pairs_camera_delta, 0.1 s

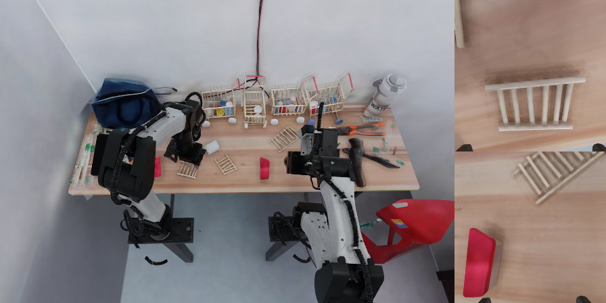R 218 33 866, -19 -4 98, 98 5 20, 54. L -141 39 931, -4 58 81, 95 27 -14, 78. Camera 894, 0 -48 -88

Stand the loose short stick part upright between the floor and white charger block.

R: position x=+0 y=+0 z=+0 rotation rx=+0.1 ry=+0.0 rz=+0.0 grip=+1 | L: grip=+1
